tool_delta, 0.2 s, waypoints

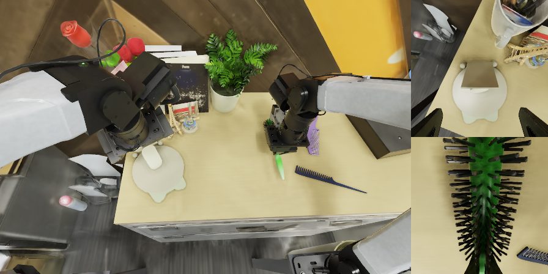R 229 518 269, 1 100 -3, 100 -1 2, 7. L -136 406 239, -11 94 33, 86 -7 50, 90. Camera 556, 3 85 52, 100 -3 0

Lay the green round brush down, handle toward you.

R506503505501502497493 L500500500
